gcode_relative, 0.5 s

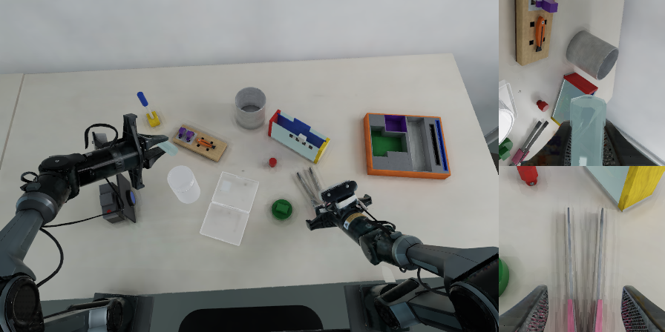R 247 -203 54, 64 25 -72, 35 -94 -1, 54. L 353 181 197, 54 -65 -54, 63 -12 77, 22. Camera 10 -5 860, 39 -1 -92, -5 -100 -1

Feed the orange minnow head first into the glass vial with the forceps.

T1 G91 G1 X0.2 Y0.8 Z-13.7 A0.4 B-0.1 C0.1 S54.9
T2 G91 G1 X0.0 Y0.0 Z0.0 A0.0 B0.0 C0.0 S0.0
